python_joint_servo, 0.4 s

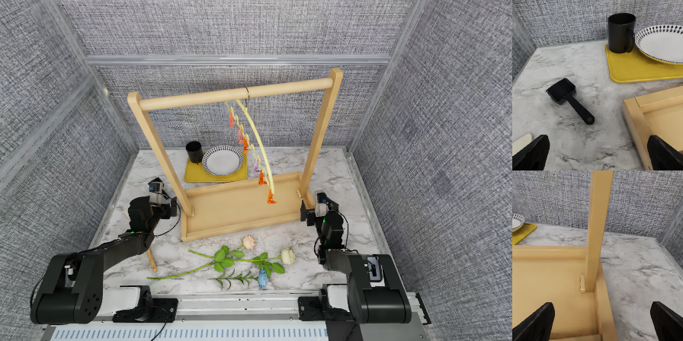R joints 0 76 10 54 -3 -7, 345 -296 118, 98 4 -21, 7 -99 12, 92. L joints 1 77 23 29 -2 6, 372 309 106, 91 3 -42, -2 -99 -11, 92. Camera -119 -60 882, 63 -1 -77, -1 -100 0
right.servo_j([-0.004, 1.329, 0.167, 0.943, -0.050, -0.122])
right.gripper.move(0.092)
left.servo_j([0.011, 1.348, 0.402, 0.505, -0.035, 0.113])
left.gripper.move(0.092)

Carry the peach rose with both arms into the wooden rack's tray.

right.servo_j([0.144, 0.875, 0.172, 0.346, -0.069, -0.402])
right.gripper.move(0.088)
left.servo_j([0.038, 0.952, 0.378, -0.023, 0.138, 0.301])
left.gripper.move(0.080)
